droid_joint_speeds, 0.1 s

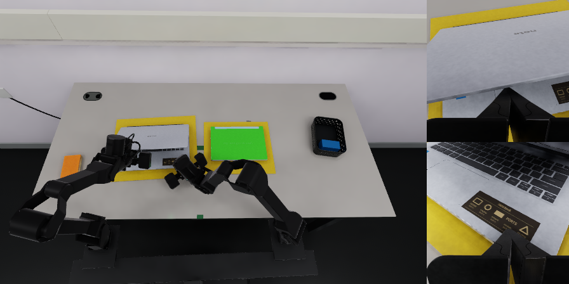R joints 57 133 57 36 16 14, 305 77 27, 64 50 -59, 61 -79 0, 0. L joints -15 76 26 5 -2 -5, 318 255 116, 66 -11 -75, -16 -99 1, 0. Camera -143 -39 1000, 50 -3 -86, -2 -100 2

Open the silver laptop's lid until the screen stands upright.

[0.01, 0.01, 0.02, -0.02, 0.01, 0.01, 1.00, 0.08, 0.02, 0.48, -0.45, 0.07, 0.07, 1.00]
